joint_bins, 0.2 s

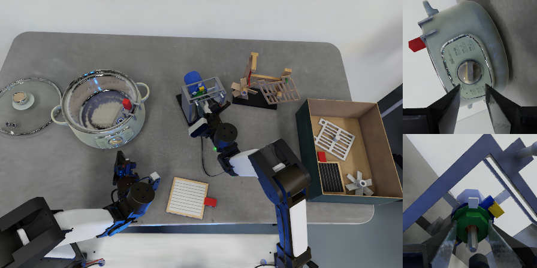R joints 30 125 55 73 7 -47, 496 -52 105, 93 38 1, 26 -65 72, 36. L joints -52 89 18 42 -71 80, 290 196 92, 92 35 -18, -27 23 -93, 29. Camera 15 -4 852, 42 -6 -90, -1 -100 6

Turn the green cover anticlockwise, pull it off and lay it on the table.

129 126 124 130 129 128 0 128 128 128 128 128 128 88
